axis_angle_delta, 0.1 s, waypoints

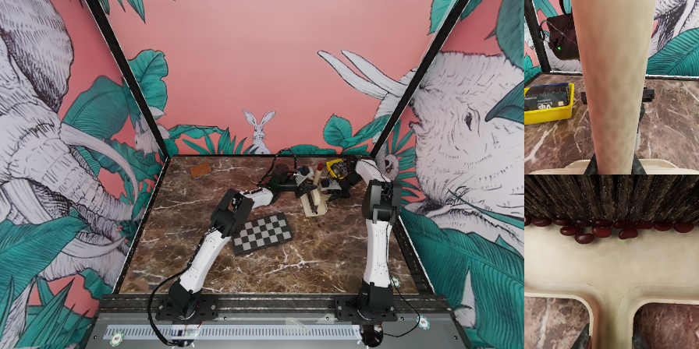R 461 -276 19, -8 49 -87, 99 13 -2, 25. L 459 -183 119, 12 -98 -13, -99 -12 0, 20. Camera -119 53 874, 65 0 -76, 0 -100 0

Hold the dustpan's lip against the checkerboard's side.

right position: 0.0 0.0 0.2; rotation: 0.34 -0.91 -0.23 0.6; gripper: 0.0
left position: -0.2 0.2 0.6; rotation: 0.72 0.68 -0.14 1.1; gripper: 0.0
